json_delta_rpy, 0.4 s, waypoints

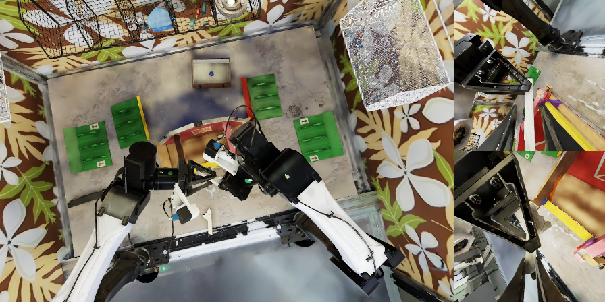R 210 -54 272, -15 62 -77, 57 -58 -58, 14. L 232 -21 265, -21 -93 -31, -44 37 -81, 37. Camera 248 -70 867, 8 -2 -100, -21 -98 0

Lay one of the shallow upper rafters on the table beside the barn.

{"right": {"position": {"x": 0.0, "y": -0.1, "z": -0.2}, "rotation": {"roll": 0.4, "pitch": -0.1, "yaw": 0.5}, "grip": 0.00}, "left": {"position": {"x": 0.2, "y": -0.4, "z": -0.1}, "rotation": {"roll": -0.1, "pitch": 0.0, "yaw": -0.1}, "grip": 0.00}}
